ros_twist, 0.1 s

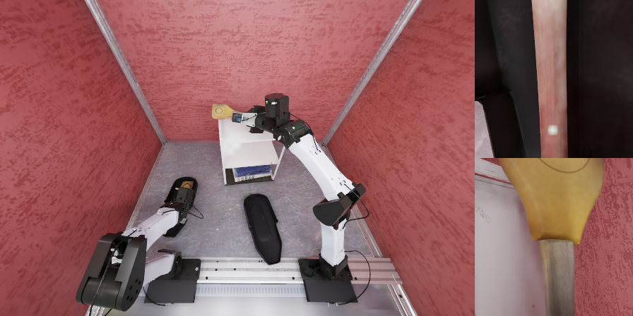R 500 18 414, 79 53 -31, 45 -15 88, 17. L 229 367 35, 32 50 -81, -20 -80 -57, 34. Camera -52 59 797, 64 -1 -77, 0 -100 1

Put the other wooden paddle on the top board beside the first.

right_twist: {linear: {x: 0.003, y: -0.002, z: -0.004}, angular: {x: 0.00, y: 0.00, z: 0.00}}
right_gripper: {position: 0.000}
left_twist: {linear: {x: -0.001, y: 0.000, z: -0.004}, angular: {x: 0.00, y: 0.00, z: 0.00}}
left_gripper: {position: 0.036}
